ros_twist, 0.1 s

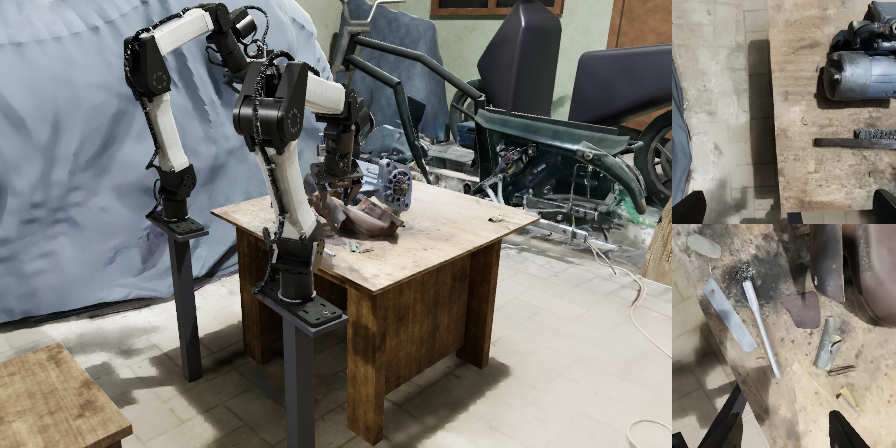R 199 -139 127, 15 30 -94, 93 -36 3, 50. L 280 326 304, 48 -1 -88, 2 -100 2, 94. Camera -527 -1066 509, 58 74 -35, 78 -62 0

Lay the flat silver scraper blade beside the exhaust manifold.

right_twist: {linear: {x: -0.031, y: 0.053, z: -0.060}, angular: {x: -0.04, y: 0.05, z: 0.35}}
right_gripper: {position: 0.046}
left_twist: {linear: {x: 0.000, y: 0.000, z: 0.000}, angular: {x: 0.00, y: 0.00, z: 0.00}}
left_gripper: {position: 0.094}
